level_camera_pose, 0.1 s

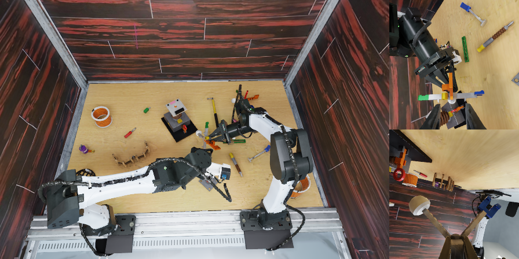R 75 803 420, -88 44 -15, 27 22 -94, 14. L 66 730 316, 53 56 63, -11 79 -61, 31. Camera 936, 1 86 50, 100 -1 0
R519701355412544485527522406014 L517682329553556563489579439031

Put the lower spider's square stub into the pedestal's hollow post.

R518700354411542484527521406000 L518683331555553564492580441031
